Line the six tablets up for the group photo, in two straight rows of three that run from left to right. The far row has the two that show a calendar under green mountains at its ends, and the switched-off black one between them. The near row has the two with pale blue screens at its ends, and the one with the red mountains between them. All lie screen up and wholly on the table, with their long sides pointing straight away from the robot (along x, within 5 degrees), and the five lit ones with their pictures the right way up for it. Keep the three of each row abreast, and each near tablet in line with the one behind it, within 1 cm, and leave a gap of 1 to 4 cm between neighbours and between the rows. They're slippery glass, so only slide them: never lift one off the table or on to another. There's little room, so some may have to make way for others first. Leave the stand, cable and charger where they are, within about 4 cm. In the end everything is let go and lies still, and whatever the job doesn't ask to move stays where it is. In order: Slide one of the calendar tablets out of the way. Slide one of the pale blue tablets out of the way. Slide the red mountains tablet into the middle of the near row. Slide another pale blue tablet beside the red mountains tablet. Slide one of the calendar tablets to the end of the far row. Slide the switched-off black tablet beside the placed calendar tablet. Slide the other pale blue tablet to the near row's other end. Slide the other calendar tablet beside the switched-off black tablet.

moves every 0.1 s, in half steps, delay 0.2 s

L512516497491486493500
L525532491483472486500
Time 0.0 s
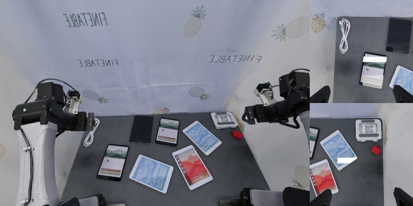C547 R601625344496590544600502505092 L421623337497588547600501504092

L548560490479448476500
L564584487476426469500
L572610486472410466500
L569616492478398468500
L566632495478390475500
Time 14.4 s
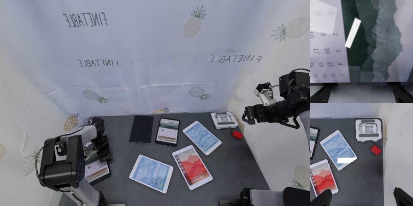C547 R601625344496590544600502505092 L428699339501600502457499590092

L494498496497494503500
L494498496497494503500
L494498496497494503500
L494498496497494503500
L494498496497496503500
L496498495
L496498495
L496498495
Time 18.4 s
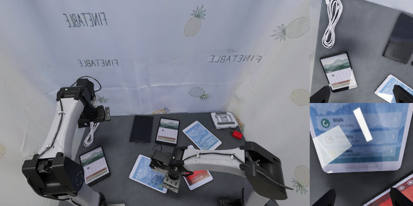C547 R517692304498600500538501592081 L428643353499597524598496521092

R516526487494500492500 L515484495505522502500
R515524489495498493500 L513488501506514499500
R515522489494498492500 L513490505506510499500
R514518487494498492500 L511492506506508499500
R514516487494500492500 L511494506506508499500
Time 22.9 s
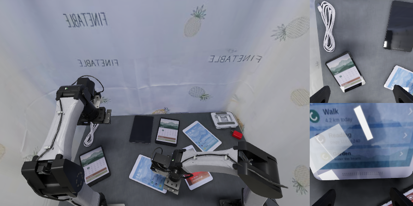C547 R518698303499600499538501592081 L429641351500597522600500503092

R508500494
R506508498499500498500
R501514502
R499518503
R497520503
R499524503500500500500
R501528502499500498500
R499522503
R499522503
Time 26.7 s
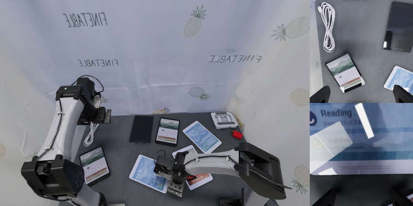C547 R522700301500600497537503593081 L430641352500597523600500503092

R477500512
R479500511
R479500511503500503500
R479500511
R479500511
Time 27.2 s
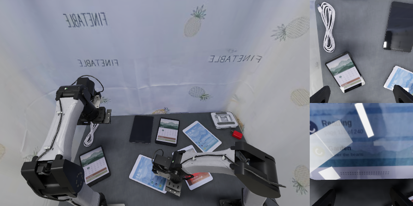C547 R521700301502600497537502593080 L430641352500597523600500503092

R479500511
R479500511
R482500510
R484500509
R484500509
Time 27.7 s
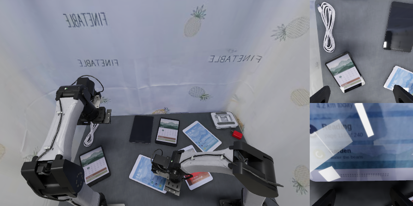C547 R520700302503600496537502593080 L430641352500597523600500503092

R484500509
R482500510
R486500508
R488500507
R492500506
R492500506
R490500507
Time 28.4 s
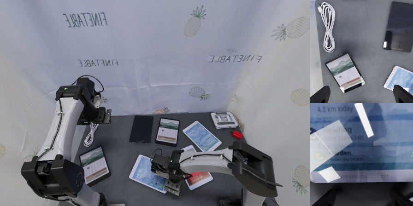C547 R520700302502600497537502593080 L430641352500597523600500503092

R490500507
R492500506
R492500506
R492500506
R491500504
R492500506
R492500506
R487500506
R483500507
R475500509501506502500
R471500508501508502500
R464500507501512502500
R460500504500514500500
R454500505500518500500
R450500504500518500500
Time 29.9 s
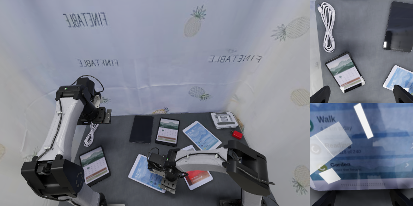C547 R515700304502600498539502592080 L430641352500597523600500503092

R453500503500520500500
R457500501500520500500
R461502501499520498500
R462502503499518498500
R464502503499518498500
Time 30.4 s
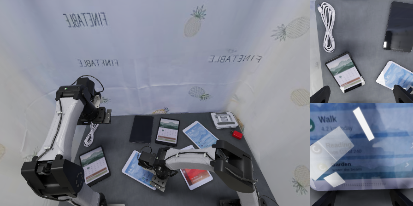C547 R505700306500600498547501588080 L430641352500597523600500503092

R468502503498518496500
R470502502498516496500
R470502502498516496500
R475502502498516496500
R477502501498516496500
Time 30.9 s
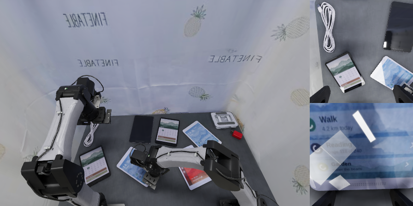C547 R496700309499600499554501584080 L430641352500597523600500503092

R480504500496514495500
R485504500496514495500
R492504497496510495500
R499504494496510495500
R503504492498508496500
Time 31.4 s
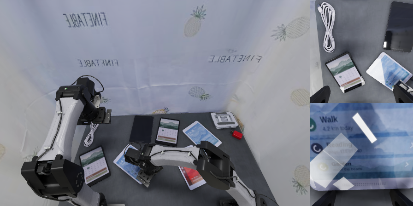C547 R490700311499600499559501581080 L430641352500597523600500503092

R503504492498506496500
R504504494498506496500
R503504492498506496500
R503504492498506496500
R505504491498504496500
R506504493498504496500
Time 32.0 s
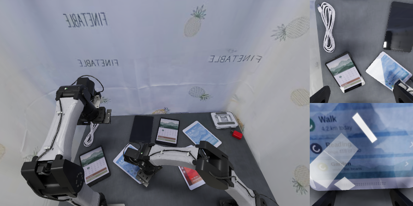C547 R489700311499600499560501580080 L430641352500597523600500503092

R505504491498504496500
R505504491498504496500
R505504491498504496500
R505504491498504496500
R506504493498504496500
R506504493
R500504496497506497500
R497504499497506497500
R496502500498508496500
R496502502499508498500
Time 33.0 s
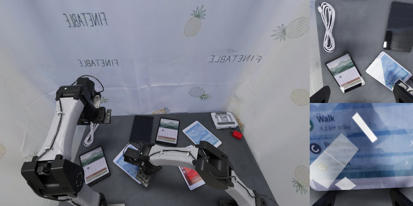C547 R489700311499600499562501579080 L430641352500597523600500503092

R498502501499506498500
hold
R509490492
R520480485
R519456483500502500500
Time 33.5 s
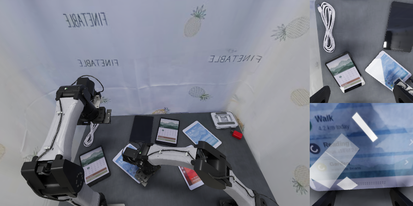C547 R488700311500600499564501577080 L430641352500597523600500503092

R519432483
R541424489499488503511
R561416500500476504511
R603426512501452506506
R631446521501430506500
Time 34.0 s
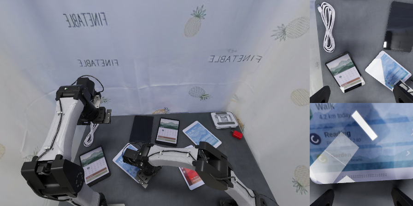C547 R490699309501600498564501577085 L430641352500597523600500503092

R650464533502420506500
R640470537504414509500
R631472535506412513500
R628472534506410515500
R631476535506414513500
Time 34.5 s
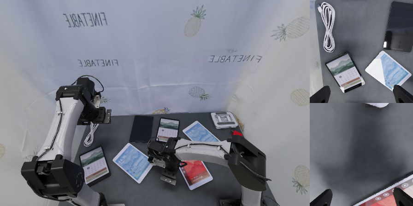C547 R517693312505600496535502594091 L430641352500597523600500503092

R634478533507418510500
R638482527506424508500
R642484521504428505500
R633498521504438505500
R624512520506444504500
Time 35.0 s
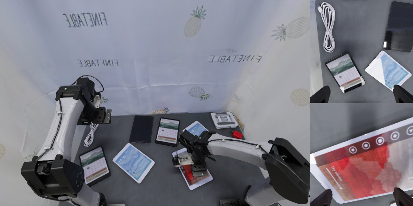C547 R549692319503600497490503599091 L430641352500597523600500503092

R590516511506454504500
R558512508506460504500
R517514504506470504500
R499522494503482503500
R493524490501488502500
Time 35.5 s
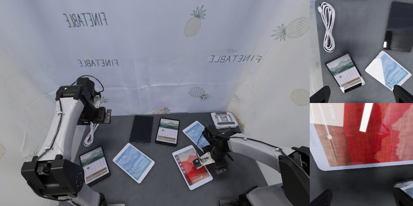C547 R569695323503600497469504595091 L430641352500597523600500503092

R494522487500492500500
R493516490500494500500
R494510492
R497508493
R499506492
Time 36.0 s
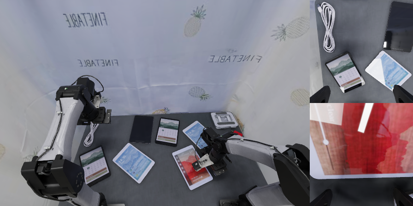C547 R568699323502600498464503593091 L430641352500597523600500503092

R499504492
R499502494
R498500494
R498500496
R497500499
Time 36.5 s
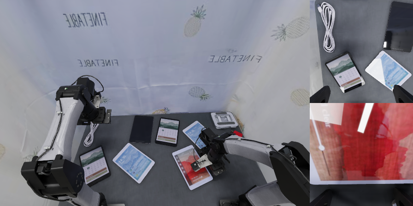C547 R567700323502600498463503593091 L430641352500597523600500503092

R496500500
hold
hold
hold
hold
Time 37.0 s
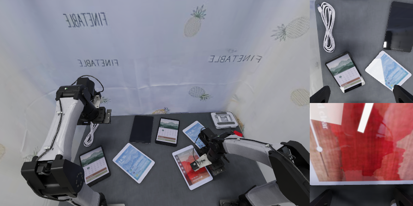C547 R566700324503600498463503593091 L430641352500597523600500503092

hold
hold
hold
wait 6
R503500497
R498500496
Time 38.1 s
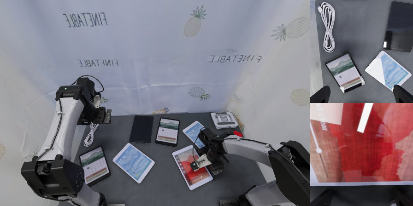C547 R566700324503600499463502593091 L430641352500597523600500503092

R495500493498502501500
R487500490498510501500
R481500486500516500500
R475500483500526500500
R472500480500532500500
R465500474500538500500
R461498471498540501500
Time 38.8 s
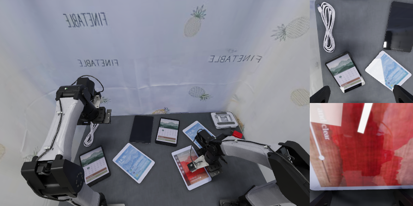C547 R562700321503600499468502595091 L430641352500597523600500503092

R463498475498538501500
R467498479498536501500
R472498486498530501500
R473498488498524501500
R479498492498516501500
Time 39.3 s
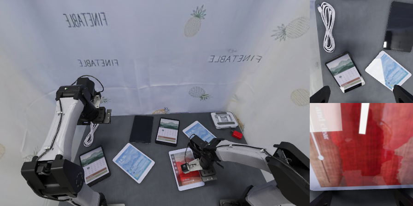C547 R556700316503600499485502599091 L430641352500597523600500503092

R482498495498512501500
R488498497499508503500
R488498498497506503500
R491498500
R491498500
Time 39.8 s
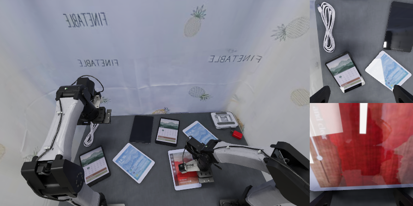C547 R553700315503600499492501600091 L430641352500597523600500503092

R491498500
R491498500
R491498500
R491498500
R492498501
R494498501
